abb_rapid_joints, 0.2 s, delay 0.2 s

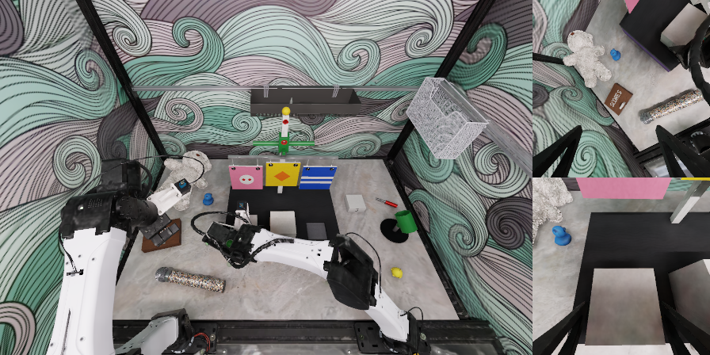R joints 67 132 110 -47 41 60, 301 133 97, 71 -1 -70, 0 -100 1, 97. L joints 9 67 84 -77 2 58, 249 338 281, 49 5 -87, -65 -65 -40, 97. Camera -55 59 792, 65 0 -76, 0 -100 0
T_ROB_R: MoveAbsJ [66.8,131.9,109.7,-47.2,40.9,59.6], vmax, fine, tool0;
T_ROB_R: g_MoveTo 96.6;
T_ROB_L: MoveAbsJ [9.4,66.9,83.7,-77.5,2.0,57.6], vmax, fine, tool0;
T_ROB_L: g_MoveTo 96.5;

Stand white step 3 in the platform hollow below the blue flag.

T_ROB_R: MoveAbsJ [67.9,125.1,112.7,-59.1,40.4,62.0], vmax, fine, tool0;
T_ROB_R: g_MoveTo 96.7;
T_ROB_L: g_MoveTo 97.0;
